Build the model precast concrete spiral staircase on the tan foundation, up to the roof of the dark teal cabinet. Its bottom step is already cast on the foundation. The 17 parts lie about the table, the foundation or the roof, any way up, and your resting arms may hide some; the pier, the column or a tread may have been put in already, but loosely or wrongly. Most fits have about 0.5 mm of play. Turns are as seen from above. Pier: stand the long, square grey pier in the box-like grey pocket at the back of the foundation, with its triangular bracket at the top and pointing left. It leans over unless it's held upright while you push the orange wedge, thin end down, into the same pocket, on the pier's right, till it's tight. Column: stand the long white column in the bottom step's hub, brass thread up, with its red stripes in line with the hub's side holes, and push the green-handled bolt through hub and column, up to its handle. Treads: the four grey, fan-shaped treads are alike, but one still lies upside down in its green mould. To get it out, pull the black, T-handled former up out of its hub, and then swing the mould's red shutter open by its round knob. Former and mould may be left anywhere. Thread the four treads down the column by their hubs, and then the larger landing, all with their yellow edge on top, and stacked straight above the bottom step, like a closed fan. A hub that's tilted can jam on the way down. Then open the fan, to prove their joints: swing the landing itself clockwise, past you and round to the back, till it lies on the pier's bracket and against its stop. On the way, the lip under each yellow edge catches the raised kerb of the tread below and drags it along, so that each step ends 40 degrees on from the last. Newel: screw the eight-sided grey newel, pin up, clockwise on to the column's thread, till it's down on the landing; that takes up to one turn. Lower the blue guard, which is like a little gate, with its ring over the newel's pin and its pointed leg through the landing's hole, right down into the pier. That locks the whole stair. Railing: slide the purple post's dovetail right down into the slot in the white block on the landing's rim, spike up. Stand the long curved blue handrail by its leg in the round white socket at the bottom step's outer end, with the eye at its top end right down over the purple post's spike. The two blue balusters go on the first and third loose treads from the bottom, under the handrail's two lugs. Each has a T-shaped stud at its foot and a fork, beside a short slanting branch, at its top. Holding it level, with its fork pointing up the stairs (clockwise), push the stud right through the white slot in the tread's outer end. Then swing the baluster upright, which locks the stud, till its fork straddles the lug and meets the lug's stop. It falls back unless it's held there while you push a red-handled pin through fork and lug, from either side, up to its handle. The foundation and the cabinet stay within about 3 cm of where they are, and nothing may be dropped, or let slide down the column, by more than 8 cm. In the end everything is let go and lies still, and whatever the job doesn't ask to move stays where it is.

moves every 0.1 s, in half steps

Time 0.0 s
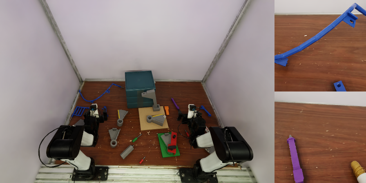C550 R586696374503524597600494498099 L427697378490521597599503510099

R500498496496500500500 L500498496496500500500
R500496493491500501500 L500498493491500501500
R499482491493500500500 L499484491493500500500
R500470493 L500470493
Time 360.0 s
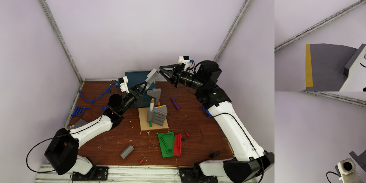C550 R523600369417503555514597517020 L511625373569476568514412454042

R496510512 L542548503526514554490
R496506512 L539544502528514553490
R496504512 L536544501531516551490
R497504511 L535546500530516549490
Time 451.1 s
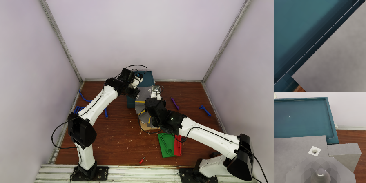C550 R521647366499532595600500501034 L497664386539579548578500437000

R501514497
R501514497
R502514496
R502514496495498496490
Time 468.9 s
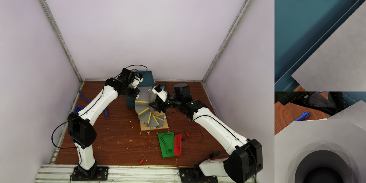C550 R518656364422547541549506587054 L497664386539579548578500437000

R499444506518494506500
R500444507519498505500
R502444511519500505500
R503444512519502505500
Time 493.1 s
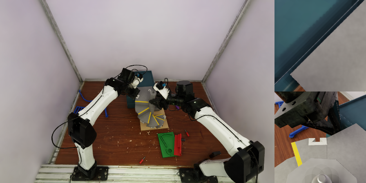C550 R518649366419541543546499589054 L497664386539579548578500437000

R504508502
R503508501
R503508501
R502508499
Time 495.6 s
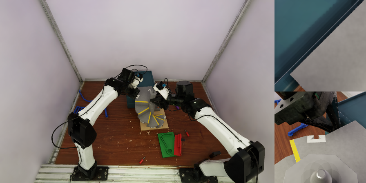C550 R518649366420542543547500588034 L497664386539579548578500437000

R505504511497532499490
R508506514497548499490
R515506517497558502490
R519508519496564500490
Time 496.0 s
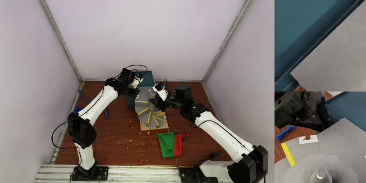C550 R518649365429542557562498578034 L497664386539579548578500437000

R520508518496568500490
R522510517497570502490
R526510515497572502490
R500500500500500500490
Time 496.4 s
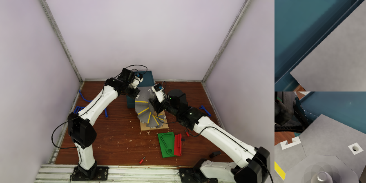C550 R519649365447543573580497560034 L497664386539579548578500437000

R500500500500500500490
R495500496500492500490
R493500497
R496500498
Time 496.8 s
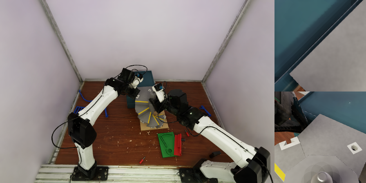C550 R519649366445543572579498561034 L497664386539579548578500437000

R496500498
R496500498502500499524
R496500498502500499524
R497500499502500499521
hold
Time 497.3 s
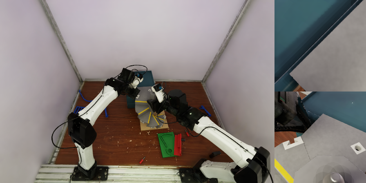C550 R518649365445543572579498562056 L497664386539579548578500437000

hold
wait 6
R514494484497500499500 L483494492
R525492468496500498500 L463488483498502501500
R538482451 L458472481497502502540
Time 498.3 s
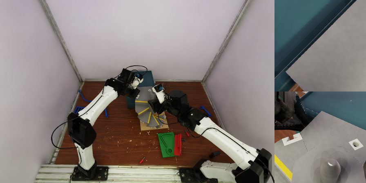C550 R520649363445543572579498561056 L496665385539579547577499436006

R543474443 L456452482497500502540
R539474453497500499500 L446454489497496502540
R531480462497500499500 L449462489497496502518
R519496477 L437490485490496506511
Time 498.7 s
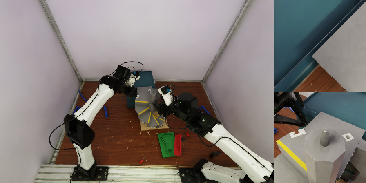C550 R525643356445541573579498561056 L491660385539580547578499437055

R508504486 L422502487486492508500
R505504492 L410504487486490508500
R504504495 L406506485486490508500
R502502496 L401510481484492508500
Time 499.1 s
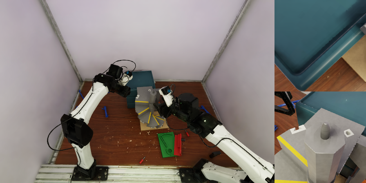C550 R526643355445543572579498561056 L479662387534583544582498442056

R501500494 L399516477482492509500
R501498494 L407522475480492510500
R501496497 L408526472480492510500
R502494499 L408528472480492510500
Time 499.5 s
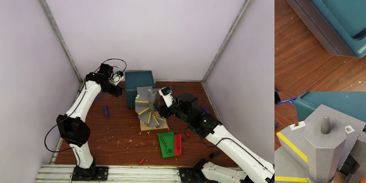C550 R526644355446544571579498562056 L465665387528587541585497447056

R500492500 L402532474477490509500
R500490500 L429522473484494508500
R500492500 L433526475481494507500
R498492501 L429532476479494508500
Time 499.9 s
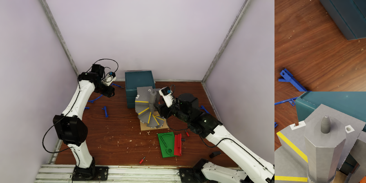C550 R526644355446544571579498562056 L453667387524589538588497452056

R498492501 L414540478477492509500
R498494501 L427536481479492508500
R498496501 L428544483476492507500
L427548481475492508500
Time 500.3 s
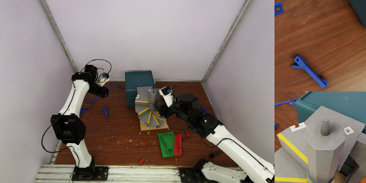C550 R526644355445544572579498562056 L442670387520592534590497457056

L414550482475490508500
L428538483479492508500
L427534484480492510500
L427534484480492510500
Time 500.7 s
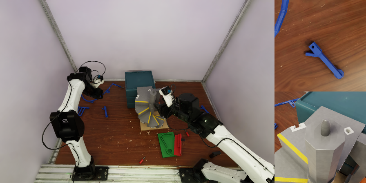C550 R526643355445543572579498562056 L432676387516594529592496462056

L413542485477490509500
L427536481479492508500
L426538479479490508500
L428538478477492509500
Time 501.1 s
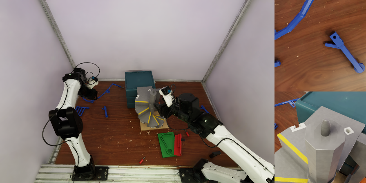C550 R526643355445543572579498562056 L421680387512596525594497467056

L416542481476490507500
L434536480478492506500
L429540476476490507500
L429540473476492507500
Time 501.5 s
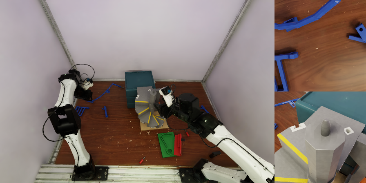C550 R526643355445543572579498562056 L411685388508598520596498472056

L418544478475490508500
L437538473477492505500
L433540471475490506500
L431540472475492506500
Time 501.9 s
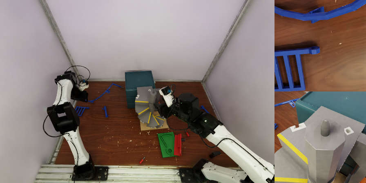C550 R526643355445543572579498562056 L401690389504599516597500477056

L424544476475490506500
L439540469476492503500
L446538465475492501500
L457530468478494502500
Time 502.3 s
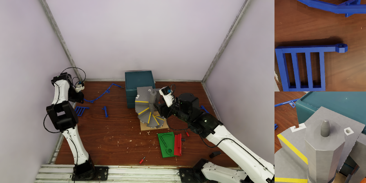C550 R526643355445543572579498562056 L391696389501599511598501482056

L460526473479494501500
L464530468479494501500
L467528466478496499500
L477522467481496500500
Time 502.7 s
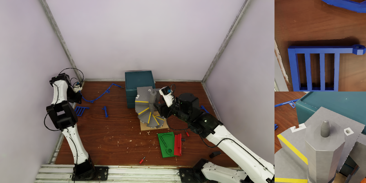C550 R526643355445543572579498562056 L386698390500600509599502484056

L479518470483498499500
L482518471483498499500
L479520473483496499500
L478524471483496499500
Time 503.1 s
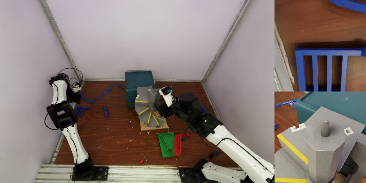C550 R526643355445543572579498562056 L384699391499600509599503485056

L478524469483496499500
L485520467483496499500
L488514470485498498500
L493512469485498498500
